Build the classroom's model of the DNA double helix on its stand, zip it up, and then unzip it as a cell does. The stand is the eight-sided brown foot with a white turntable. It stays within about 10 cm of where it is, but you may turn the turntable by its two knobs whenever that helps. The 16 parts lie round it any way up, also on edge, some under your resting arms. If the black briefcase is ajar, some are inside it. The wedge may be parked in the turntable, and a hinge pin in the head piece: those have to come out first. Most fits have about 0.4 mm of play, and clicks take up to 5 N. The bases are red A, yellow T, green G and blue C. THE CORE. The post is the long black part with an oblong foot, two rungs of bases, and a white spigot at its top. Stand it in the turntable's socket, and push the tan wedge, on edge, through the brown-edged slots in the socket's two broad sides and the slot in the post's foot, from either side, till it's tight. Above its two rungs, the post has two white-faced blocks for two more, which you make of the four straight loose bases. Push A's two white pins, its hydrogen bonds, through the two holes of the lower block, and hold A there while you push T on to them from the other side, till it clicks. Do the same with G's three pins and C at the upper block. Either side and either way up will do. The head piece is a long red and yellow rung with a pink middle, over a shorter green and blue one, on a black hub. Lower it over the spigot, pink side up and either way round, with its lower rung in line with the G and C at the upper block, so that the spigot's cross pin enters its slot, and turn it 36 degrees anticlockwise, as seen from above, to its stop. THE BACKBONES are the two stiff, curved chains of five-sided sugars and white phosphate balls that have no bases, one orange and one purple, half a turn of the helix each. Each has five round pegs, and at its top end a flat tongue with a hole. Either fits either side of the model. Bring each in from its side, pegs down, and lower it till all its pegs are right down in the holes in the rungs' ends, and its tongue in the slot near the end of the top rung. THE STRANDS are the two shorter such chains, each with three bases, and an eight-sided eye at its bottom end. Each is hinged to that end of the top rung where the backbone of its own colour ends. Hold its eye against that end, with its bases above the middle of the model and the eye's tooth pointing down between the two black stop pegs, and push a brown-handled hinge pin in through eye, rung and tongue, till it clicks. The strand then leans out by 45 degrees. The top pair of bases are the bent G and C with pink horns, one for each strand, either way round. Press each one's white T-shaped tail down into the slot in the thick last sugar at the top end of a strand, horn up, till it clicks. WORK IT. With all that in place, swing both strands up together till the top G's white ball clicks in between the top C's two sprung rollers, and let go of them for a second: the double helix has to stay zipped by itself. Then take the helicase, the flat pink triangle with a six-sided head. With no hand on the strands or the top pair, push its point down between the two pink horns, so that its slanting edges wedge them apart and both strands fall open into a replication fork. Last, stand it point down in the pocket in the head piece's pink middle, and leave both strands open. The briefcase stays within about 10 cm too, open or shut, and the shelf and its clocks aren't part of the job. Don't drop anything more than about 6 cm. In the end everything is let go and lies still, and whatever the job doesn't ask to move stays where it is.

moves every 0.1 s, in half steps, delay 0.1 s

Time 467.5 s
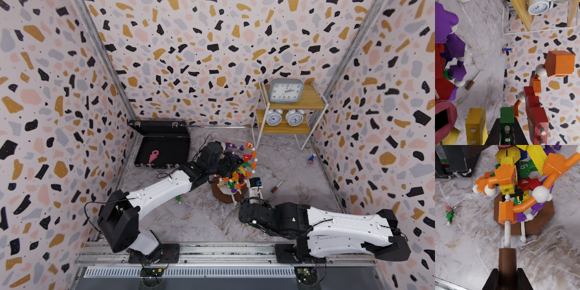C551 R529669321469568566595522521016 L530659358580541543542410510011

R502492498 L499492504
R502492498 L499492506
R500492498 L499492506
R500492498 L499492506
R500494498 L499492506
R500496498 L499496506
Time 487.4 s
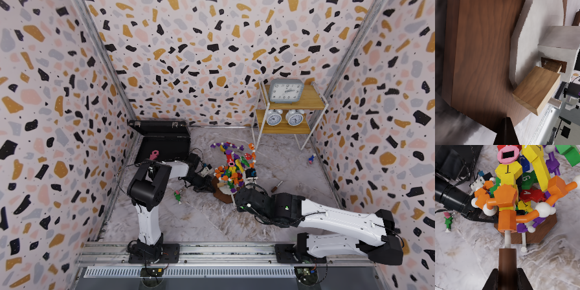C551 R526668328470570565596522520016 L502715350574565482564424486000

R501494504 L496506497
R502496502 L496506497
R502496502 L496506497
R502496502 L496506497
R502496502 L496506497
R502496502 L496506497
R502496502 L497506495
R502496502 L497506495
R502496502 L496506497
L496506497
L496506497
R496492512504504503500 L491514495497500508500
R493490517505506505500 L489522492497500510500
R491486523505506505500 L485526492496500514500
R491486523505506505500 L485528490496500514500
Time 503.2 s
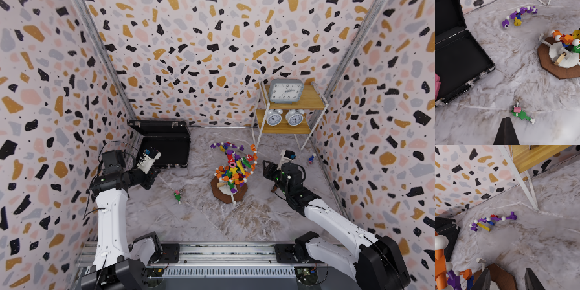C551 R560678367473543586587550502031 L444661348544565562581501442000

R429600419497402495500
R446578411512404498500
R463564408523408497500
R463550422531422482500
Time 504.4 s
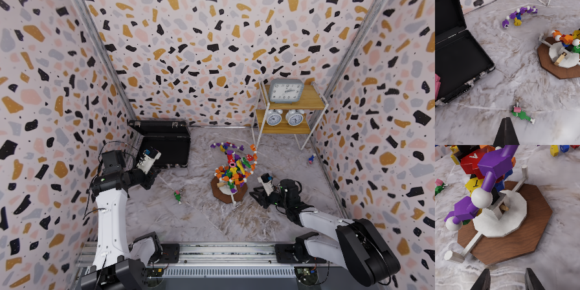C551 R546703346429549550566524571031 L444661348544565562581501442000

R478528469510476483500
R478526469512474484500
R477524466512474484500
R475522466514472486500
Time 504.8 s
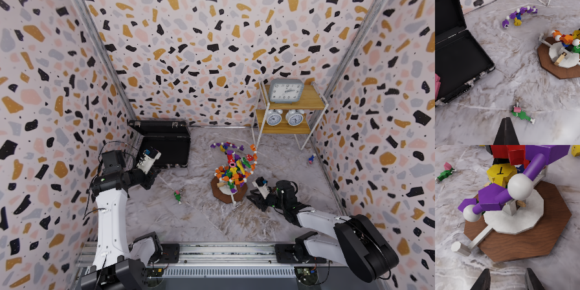C551 R541705342426552544558514580031 L444661348544565562581501442000

R473518466514472486500
R466516459516468490500
R457512451517462492500
R460508454515466496500
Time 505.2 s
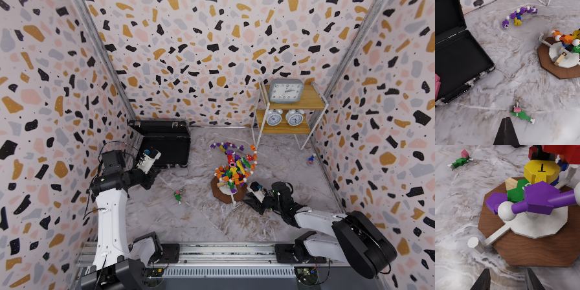C551 R537706338423552538547506588031 L444661348544565562581501442000

R466506455512470500500
R479504467508480501500
R488508474502486500500
R497512479498492500500
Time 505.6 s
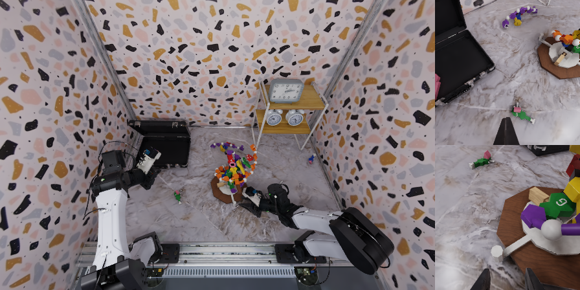C551 R532705334419549532537499593031 L444661348544565562581501442000

R499512480498492500500
R499514480496492499500
R499514480496494497500
R501514482496494497500
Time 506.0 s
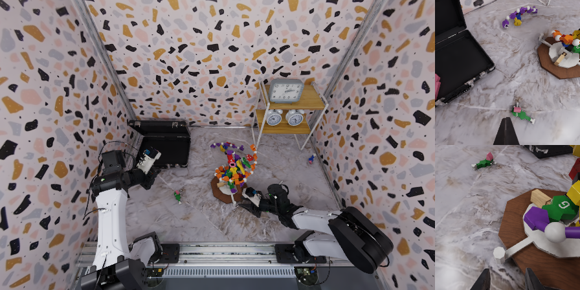C551 R531705334418549531535499594031 L444661348544565562581501442000

R500508488
R501504494
hold
hold
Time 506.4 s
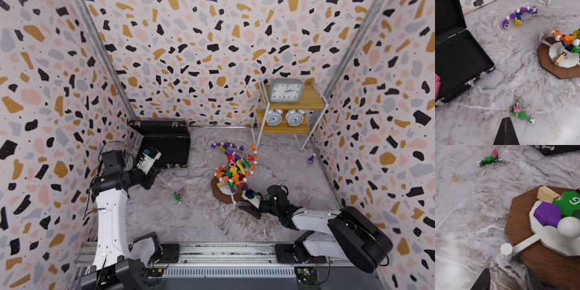C551 R531706332418549529533499594032 L444661348544565562581501442000

hold
hold
hold
hold
hold
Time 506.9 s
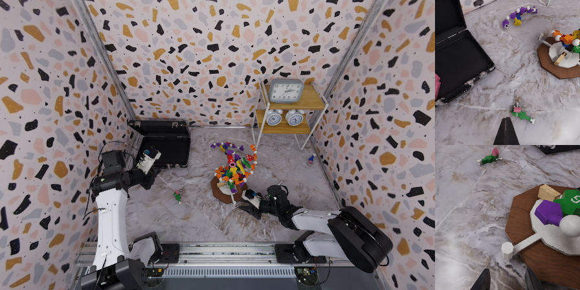C551 R531707332418550529533500594032 L444661348544565562581501442000

hold
hold
R486496514504504503500
R475494523507506505500
R472492528509508507500
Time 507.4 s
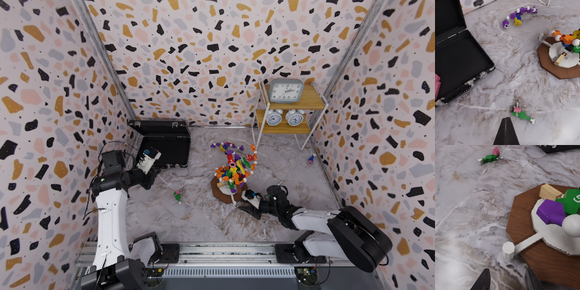C551 R530708331418551527532500595032 L444661348544565562581501442000

R473490532509508507500
R473488532509508507500
R472490526507506505500
R475492523505504505500
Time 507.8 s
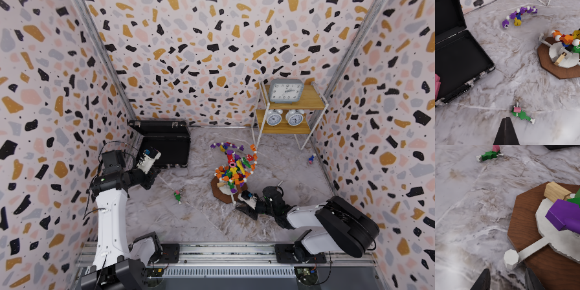C551 R527710332418551528533500595032 L444661348544565562581501442000

R478490523505504505500
R480492523506504503500
R481494519
R481496518504504503500
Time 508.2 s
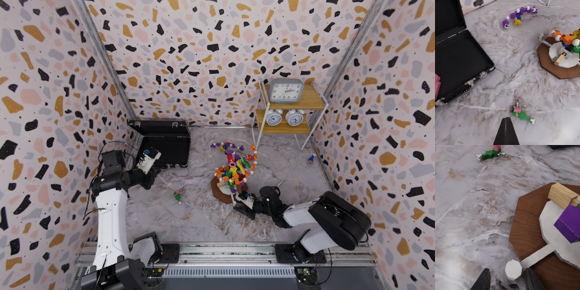C551 R525711332418551527532500595032 L444661348544565562581501442000

R485494518
R489490519503504505500
R491486519503504505500
R491488517503504505500
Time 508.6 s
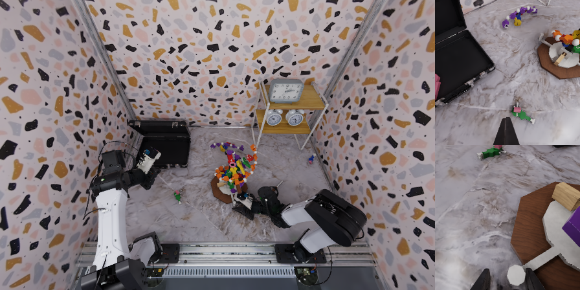C551 R524712332418551527531500595032 L444661348544565562581501442000

R491488517503504505500
R493488517504504503500
R494490513504504503500
R499492510
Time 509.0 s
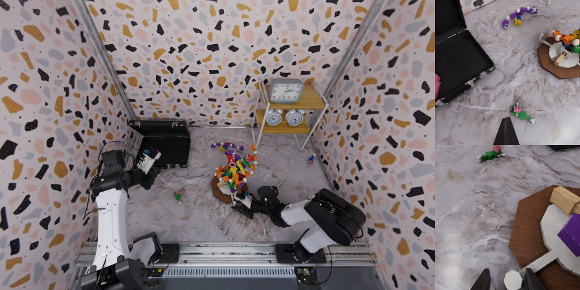C551 R523712334418550528532500595032 L444661348544565562581501442000

R499498506
hold
hold
hold
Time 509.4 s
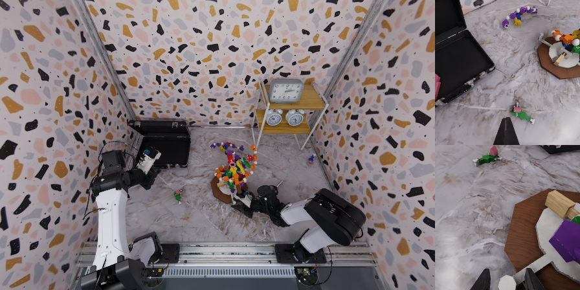C551 R523711335418550529533499594032 L444661348544565562581501442000

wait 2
R500500498500500500495
R500500498500500500495
R500500498500500500494
R500500498500500500494
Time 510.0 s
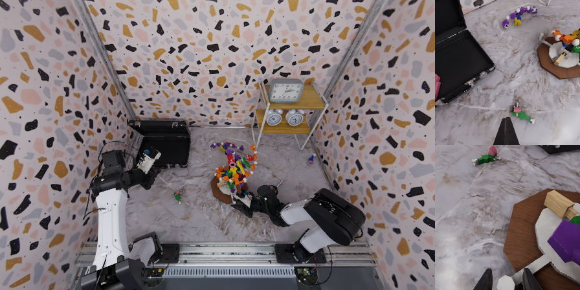C551 R523711335418550530533499594026 L444661348544565562581501442000

R500500498500500500494
R500500498500500500494
R500500498500500500494
R502500498500500500494
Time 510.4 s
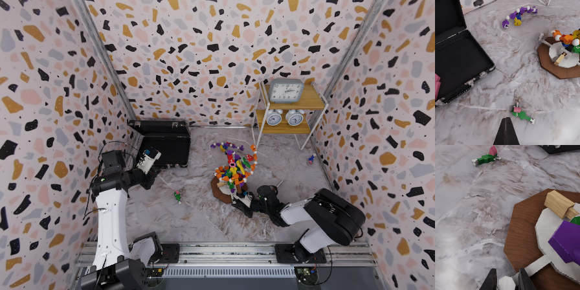C551 R523711335418550530533499594017 L444661348544565562581501442000

R502500498500500500494
R502500498500500500494
R502500500500500500495
R502500500500500500495
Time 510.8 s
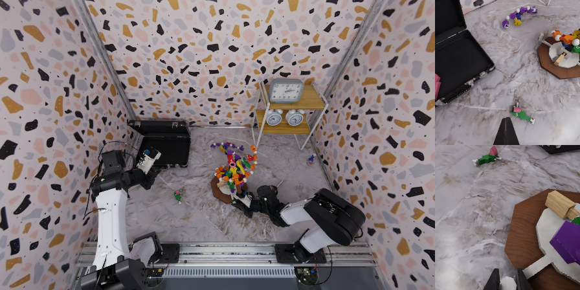C551 R523711335418550529533499594014 L444661348544565562581501442000

R502500500500500500495
R499492522501534504507
R495486546501566508500
R488490541501576506500
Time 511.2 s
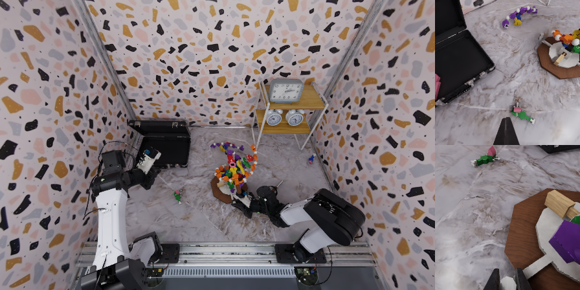C551 R522711335420550533538500593014 L444661348544565562581501442000

R489496537499576504500
R491502535498574502500
R489506533498570500500
R489510533498568498500
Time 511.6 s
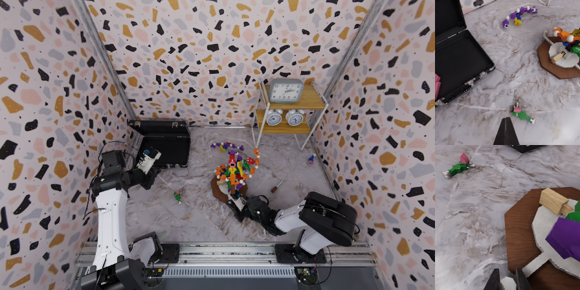C551 R516711335431550553561500579014 L444661348544565562581501442000

R491512531498566498500
R493514531499566496500
R495514532499564494500
R497514532499564494500
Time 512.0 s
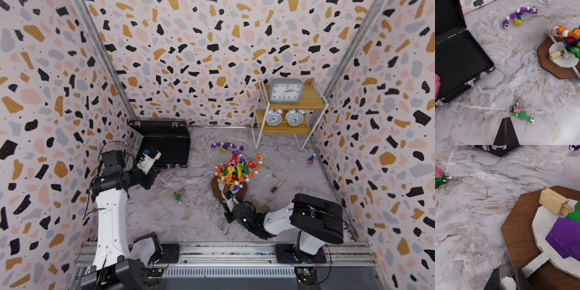C551 R510711337447549569579500561014 L444661348544565562581500442000

R499516532499562492500
R501516533499562492500
R506516531499560490500
R508516529499558490500
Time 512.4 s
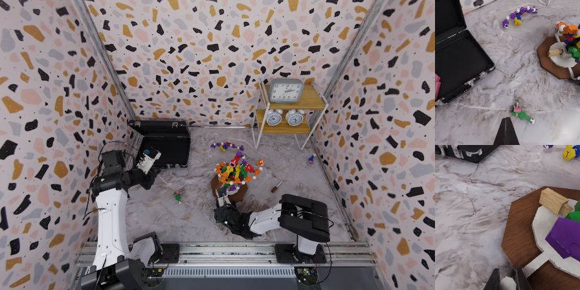C551 R504711341469550581593500536014 L444661348544565562581500442000

R512514530499558490500
R516512531502558488500
R518512531502558488500
R517508533502556488500
